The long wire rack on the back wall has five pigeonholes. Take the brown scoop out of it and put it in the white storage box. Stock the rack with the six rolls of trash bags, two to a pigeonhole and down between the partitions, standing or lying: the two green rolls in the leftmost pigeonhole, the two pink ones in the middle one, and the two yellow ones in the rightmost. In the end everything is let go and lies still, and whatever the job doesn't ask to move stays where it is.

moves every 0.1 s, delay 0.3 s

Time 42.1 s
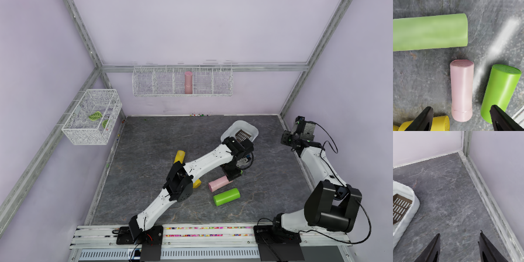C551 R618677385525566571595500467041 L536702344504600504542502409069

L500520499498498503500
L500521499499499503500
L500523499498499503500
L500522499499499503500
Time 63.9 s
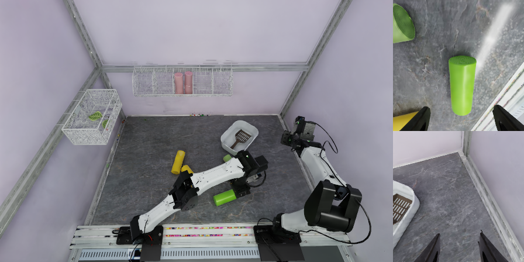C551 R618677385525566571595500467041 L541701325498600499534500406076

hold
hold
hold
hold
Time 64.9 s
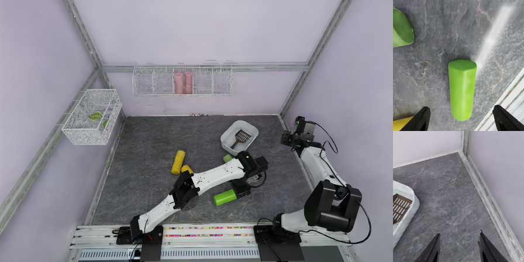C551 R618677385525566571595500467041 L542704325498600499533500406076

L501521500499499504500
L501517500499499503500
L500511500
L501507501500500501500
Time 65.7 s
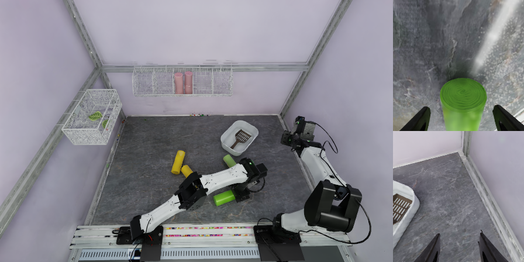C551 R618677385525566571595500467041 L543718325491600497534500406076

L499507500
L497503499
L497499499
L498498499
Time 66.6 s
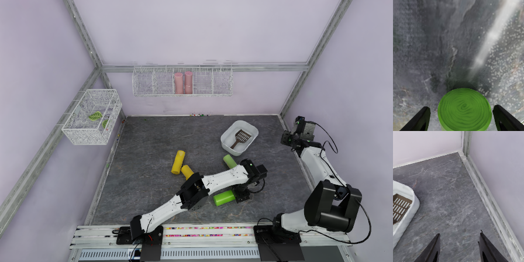C551 R618677385525566571595500467041 L544721325490599497534500406076

hold
hold
hold
hold
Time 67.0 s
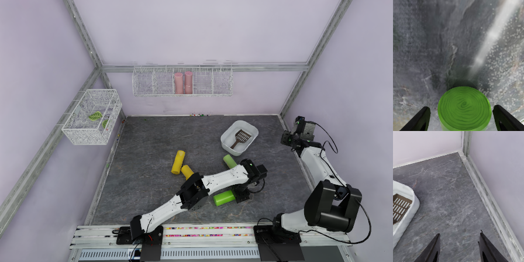C551 R618677385525566571595500467041 L544721325490599496534500406076

L499501500500500500460
L500501500500500500460
L500501500500500500460
L500500500500500500460
L500500500500500500460
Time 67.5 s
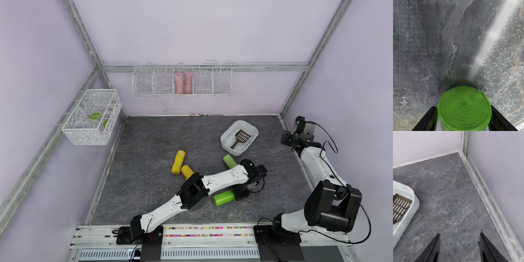C551 R618677385525566571595500467041 L544721325490599496534500406044

L500500500500500500460
R489504496498497501534 L499493500501500498490
R478508491496493501534 L498486499501500497490
R469512487493489501519 L497471499502500495490
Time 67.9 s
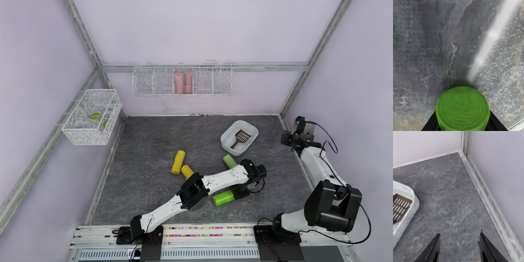C551 R618677385525566571595500467041 L544721325490599496534500406044

R463513482492487501500 L499457500503500493490
R462510482492486501500 L500444500504500491490
R463509481492486501500 L495436506505498487490
R464510481492486501500 L487434512505495485490
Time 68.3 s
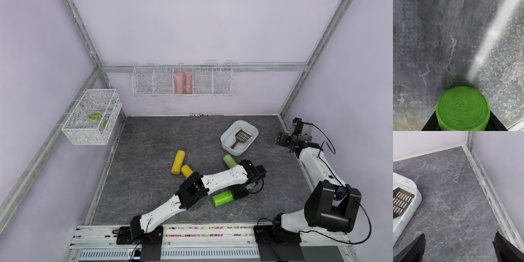C551 R614680383521570569596499472075 L542720324489599496534500406044

R464512480491486500500 L481436516506493484490
R464513479491486500500 L481444527507491482490
R464512479491486500500 L480453532508489481490
R465512479492486500500 L480460533508489481490
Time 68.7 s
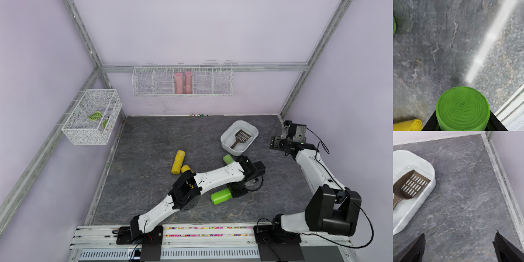C551 R604683380512574566599499484075 L538708324495600498535500406044

R474508483494490500500 L490467525507492483490
R474508483494490500500 L492465525507492482490
R473508483493489499500 L491464526508491481490
R468510480492487499500 L483461528508490481490
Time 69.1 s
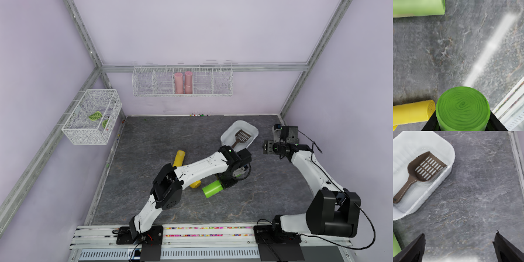C551 R594686376503579561600499496075 L528698332504600503545501411044

R475508482493489499500 L488462525508492483490
R475509481493490500500 L489460526510492482490
R474510481493489499500 L488462526510492482490
R469512479492487499500 L482462529510491481490
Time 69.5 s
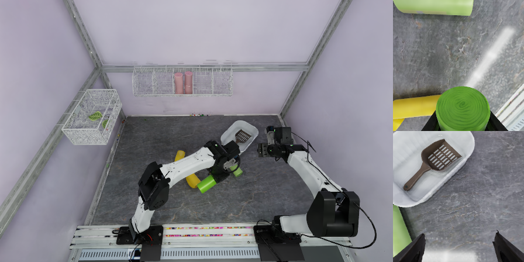C551 R586689373498583556600498506075 L521693338513599508553500415044

R476510482493490499500 L488464526510493483490
R477511482493490499500 L489461527511493483490
R475512481492490499500 L488460527512493483490
R470515479491488498500 L482459530513492482490
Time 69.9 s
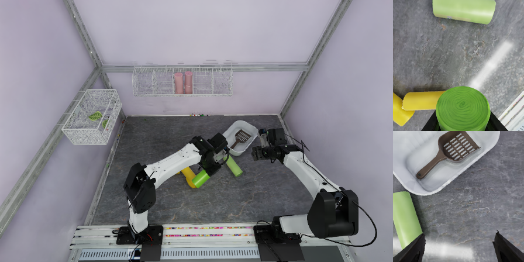C551 R578691370493585552599498516075 L513688345522596515561498421044

R477514481491490499500 L486462526512494484490
R478515481491490498500 L487460527514495484490
R477516480490490498500 L488459528514495484490
R470517479490487497500 L482458531515493483490
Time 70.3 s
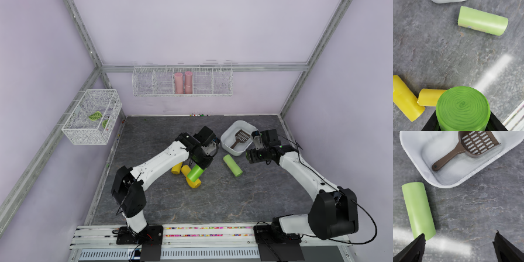C551 R571693367489587547597498525075 L506682351528593523568497427044

R477514482491490498500 L487460527514495485490
R482511484492491498500 L487457527516495485490
R483508486493492498500 L486456528517496485490
R479508485493491498500 L480454532518494484490
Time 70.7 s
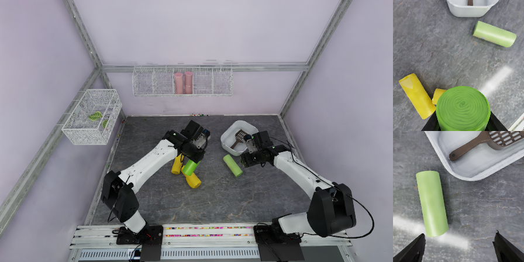C551 R563697363486591540594499535075 L498677358533589531574495433044

R482505488494492498500 L485457527517496487490
R487502491496494499500 L486455527518496487490
R490500493497495499500 L486454527519496487490
R489501492497495499500 L479451532520494486490
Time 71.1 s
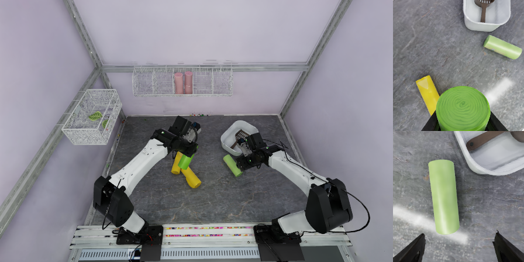C551 R557701359485593532591500542075 L489671366537583542580494441044

R490501493497495499500 L484454527519496488490
R493500494497496499500 L485452527521496488490
R496498496498497499500 L484451528522496488490
R496498496498498500500 L478447532523495488490
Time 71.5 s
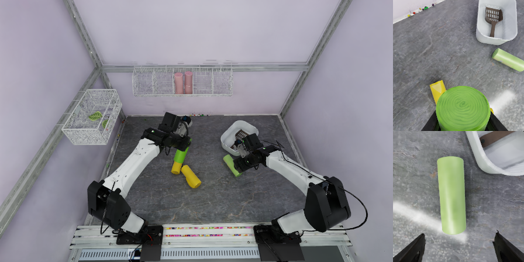C551 R555701358484594531589500545075 L483667372538578550584493446044

R496498496498498500500 L483449527521496490490
R496498496498498500500 L483447527523496490490
R497498497 L483444527524496490490
R498500497 L476440531526495490490
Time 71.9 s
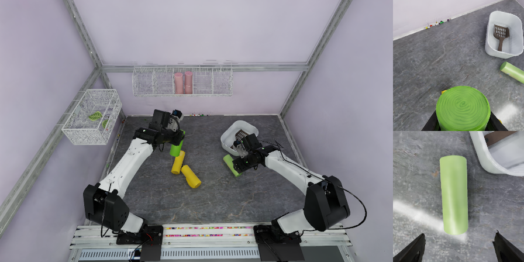C551 R555701358484594530589500545075 L475663379538571559588492452044

R500501498 L481444526523496491490
L482443525524496492490
L481441526525496492490
L475438531527494492490
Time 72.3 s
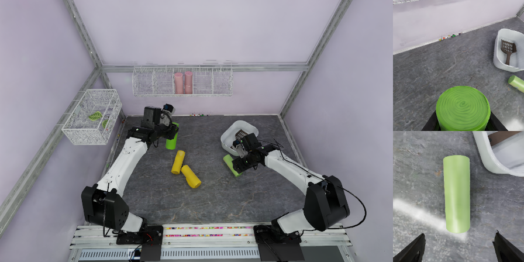C551 R554701357484594529589501547075 L468658386537563568591492458044

L480443526524495493490
L480443526524495494490
L480442528525496494490
L473439533527494494490
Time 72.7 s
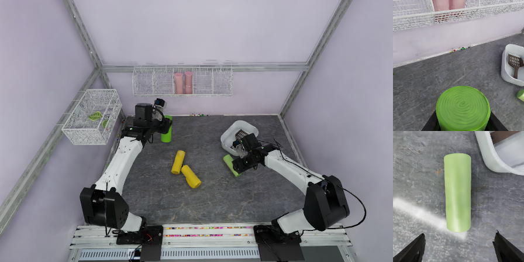C551 R554701357484595528588501547075 L460652392534554577593493464044

L478442528525495495490
L479437527526495496490
L478432528527495496490
L472427531530494497490
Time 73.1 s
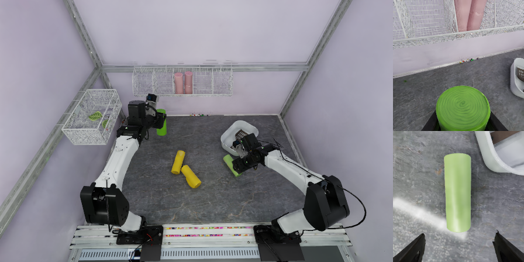C551 R554701357484595528588501547075 L451648400529544585596493471044

L478434524527495497490
L487441515523498498490
L486438516524497499490
L477433522526495499490
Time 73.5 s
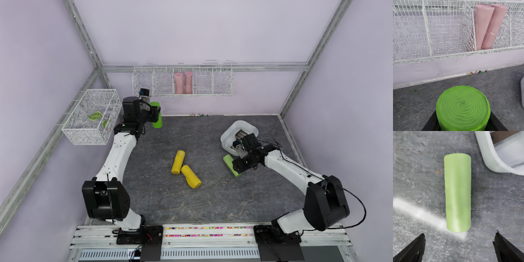C551 R554701357484595528588501547075 L445643407524536590597494476044

L470430526528493500490
L473435521526494500490
L477436516526494501490
L481435513525495501490
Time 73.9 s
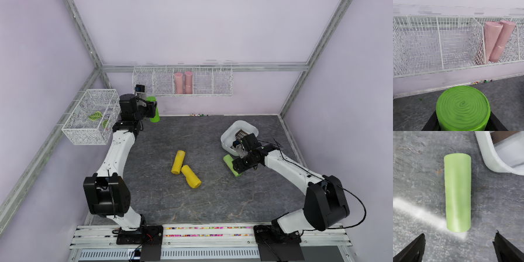C551 R554701357484595528588501547075 L440639412521528594598495480044

L481435512525495501490
L482437510523495501490
L483440507522495501490
L486443505521496501490
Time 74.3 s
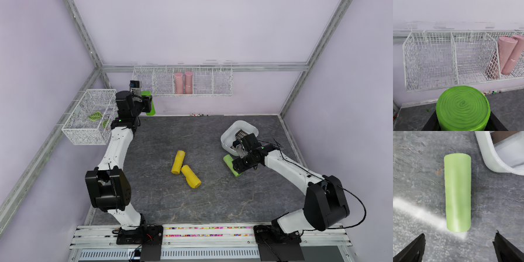C551 R554701357484595528588501547075 L435635418517520597599496484044

L487444504520496502490
L487445503520496502490
L487445503520496502490
L487445502520497502490
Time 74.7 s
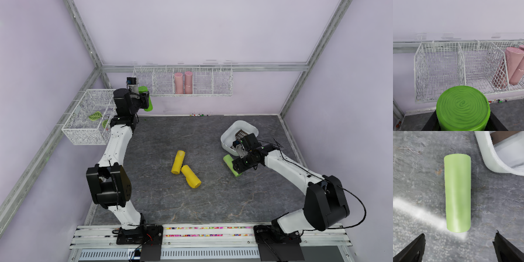C551 R554701357484594528588501547075 L431631422514514598599497487044

L488447500519497502490
L491448498518498502490
L493449497517498501490
L495450496517498501490
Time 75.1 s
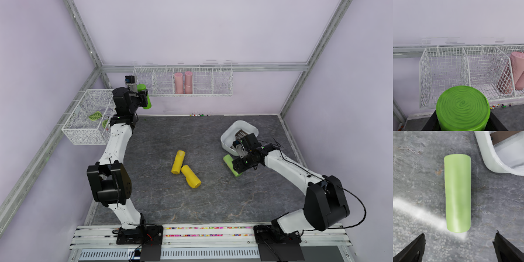C551 R554701357484594529588501547075 L429630424512511599599498489044

L495451496516498501490
L495452496516498502490
L495455496515499502490
L496464496513499501490
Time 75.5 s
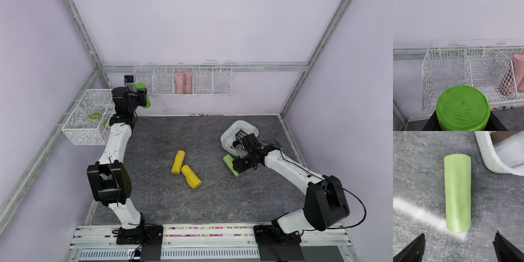C551 R554701357484594529588501547075 L428629424511510599599498489044

L498476497509500501490
L500486497505500501490
L502491497503500500490
L501494497
